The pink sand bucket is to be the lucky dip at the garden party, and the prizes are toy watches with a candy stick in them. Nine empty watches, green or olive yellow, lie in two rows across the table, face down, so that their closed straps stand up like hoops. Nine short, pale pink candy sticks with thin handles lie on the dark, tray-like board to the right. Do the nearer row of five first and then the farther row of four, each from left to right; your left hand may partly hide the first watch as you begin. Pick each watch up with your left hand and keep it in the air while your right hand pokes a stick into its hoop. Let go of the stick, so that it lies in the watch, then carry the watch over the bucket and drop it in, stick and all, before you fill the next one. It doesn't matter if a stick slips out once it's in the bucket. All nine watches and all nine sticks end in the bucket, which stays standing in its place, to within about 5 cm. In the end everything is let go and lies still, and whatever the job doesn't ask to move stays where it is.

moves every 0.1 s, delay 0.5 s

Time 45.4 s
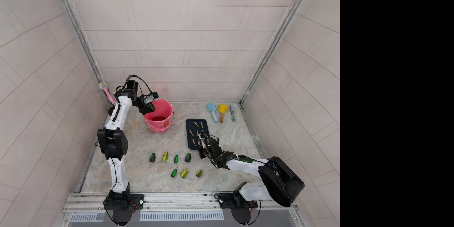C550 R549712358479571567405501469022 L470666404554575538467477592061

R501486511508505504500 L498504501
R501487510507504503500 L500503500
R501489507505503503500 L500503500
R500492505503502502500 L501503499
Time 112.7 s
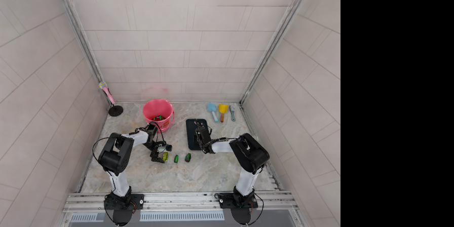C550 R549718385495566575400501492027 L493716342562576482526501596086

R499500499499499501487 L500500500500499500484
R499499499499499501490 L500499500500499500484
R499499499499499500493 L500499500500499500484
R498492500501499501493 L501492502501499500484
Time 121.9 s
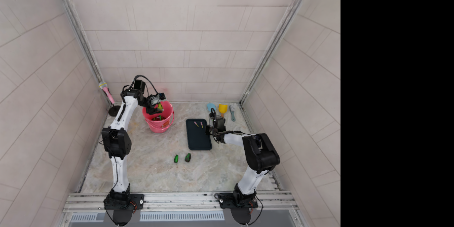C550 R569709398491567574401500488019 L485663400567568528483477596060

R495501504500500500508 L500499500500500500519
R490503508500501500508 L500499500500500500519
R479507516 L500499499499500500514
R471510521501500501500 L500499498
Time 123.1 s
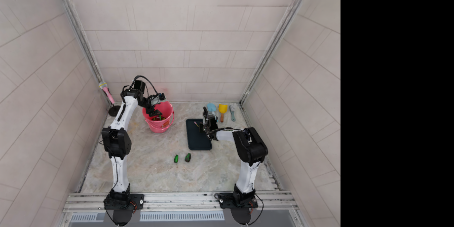C550 R559715405491565575401500488027 L485664397567570525484481597078

R503508494 L519528444499513501500
R502508494 L518540453500512501500
R502506496 L515549457500510501500
R501504497 L515548460501510501500
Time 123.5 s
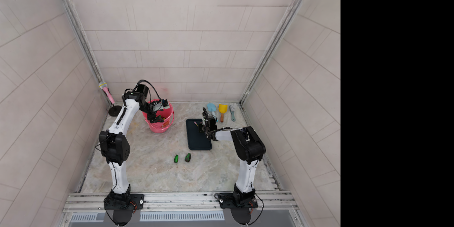C550 R559716406490564576401500488027 L491664378568572512497487599078

R501502498 L515547462502509500500
L516547463503508500500
L518545470503506500500
L521543477503505500500
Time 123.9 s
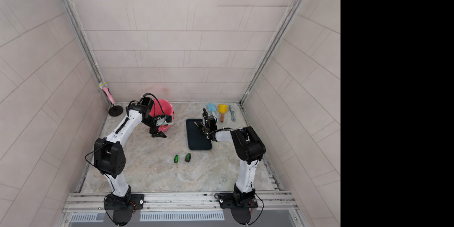C550 R560717405491565575401500488027 L495677358567575498510495599078

L522536489503502500500
L521534495502499501500
L519533499
L517534498499498502500
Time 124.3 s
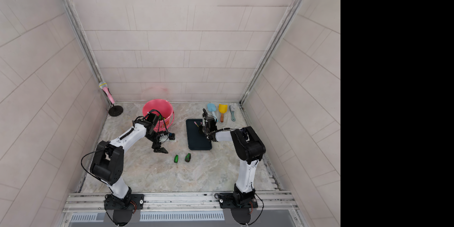C550 R560718405491566575401500488027 L499696342565575487520499598078

L516530501499498503500
L516527504499498503500
L512522503498499503500
L509518502498499504500
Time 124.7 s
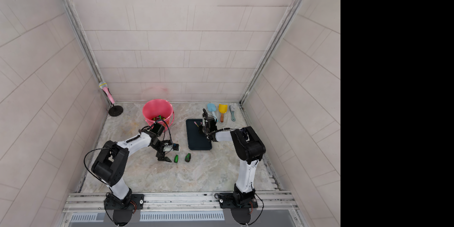C550 R560718405491566575401500488027 L505706337565575486524497597078

L506512502499499503500
L505506503500499503500
L503503504
L502503503
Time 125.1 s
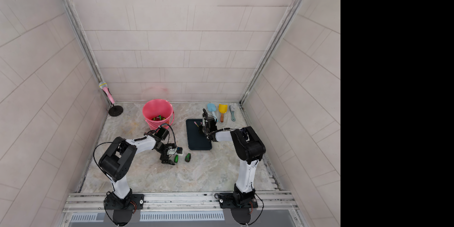C550 R560718405491565575401500488027 L510714337564575484524499597078

L502503503
L502503503
L502503502
L500502500
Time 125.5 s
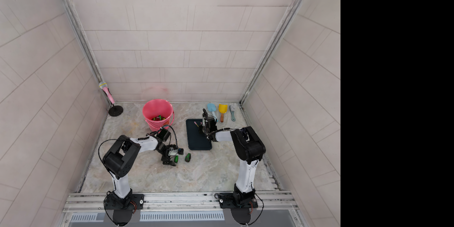C550 R560718405491565575401500488027 L511716337564575484525500597078

hold
hold
hold
hold
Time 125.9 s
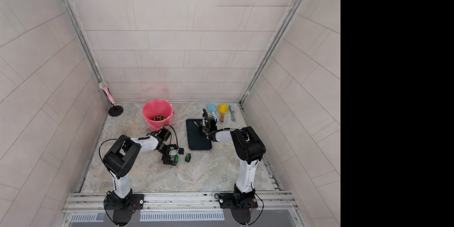C550 R560718405491565575401500488027 L511717337563576484524500597078

R500501500499500500492 L500500499499500500492
R500500500499500500492 L500500499499500500492
R500500500499501499485 L500500499499500500484
R501500500500501499487 L500499499500500500484
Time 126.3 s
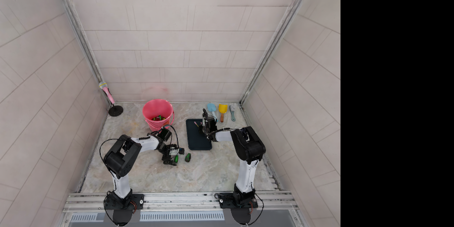C550 R560718405490566575401500487025 L511717337562577485523501597077

R502500500500501499490 L500499500500500500484
R501500500499500499494 L501499500500500499484
R500493501501500500500 L500493500500500500484
R500486502502500501500 L500486500500500500484
R498469503505499502500 L501471500500500500492
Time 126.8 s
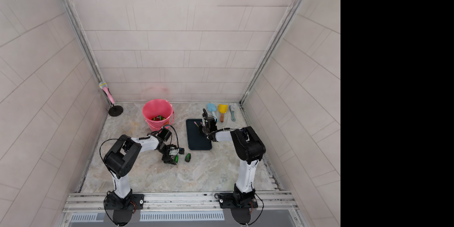C550 R560718405490566575401500488006 L511717337562577484523501597057

R495452505509497504496 L501458500500500500492
R475447492507479509496 L498443507500493500492
R456448478505462513496 L494435513500486501490
R450460465500454514496 L489444531504476499490
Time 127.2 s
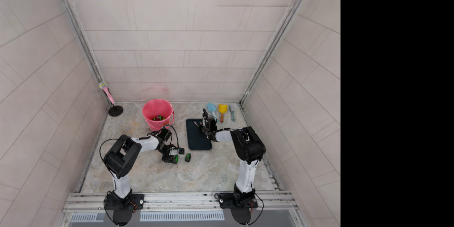C550 R560718404491566574401500488005 L511716337561577484523502597051

R452471458497453513496 L486455549508468497490
R455477455496454511496 L482470554509467498490
R458477454495455511496 L484475554510469498490
R460472455496455511496 L488476544510475498490
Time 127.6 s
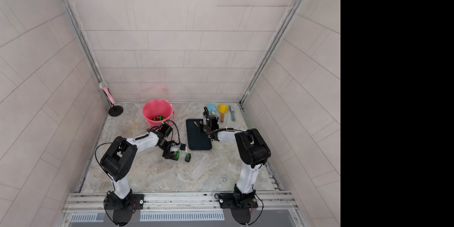C550 R554707400474565571405493471005 L513700341563577489517500599051

R461465458497456512496 L491474539511480497490
R463462459497456511496 L494474530510486497490
R464465456495456511496 L496476524510491497490
R466470456493457509496 L497480517509494497490
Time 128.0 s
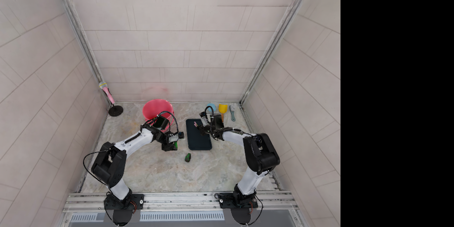C550 R545705387446568550421481441005 L508693352563577508491497600051

R467478453490457508496 L498482513508496497490
R468482455490460506496 L498483512507497497490
R471481460492464506496 L498483511507497497490
R475482469494471506496 L498484510507498497490
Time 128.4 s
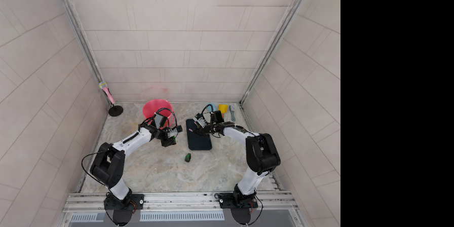C550 R536695377427565521451472418005 L507691359561577520477493597051

R477484477495476506496 L499485509506498497490
R481488486497483506496 L500490506504499498490
R483491494499488506496 L500497503
R487493496500493506496
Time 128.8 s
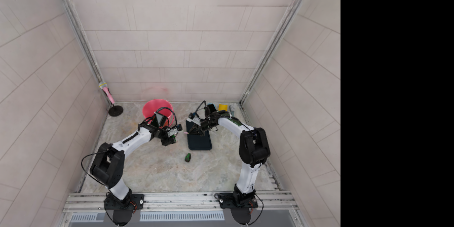C550 R527690368425565487484463408005 L506690360560577522475492596051

R490493498500496506496
R491494498500497506496
R491494499500498506496
R491494500500498506496
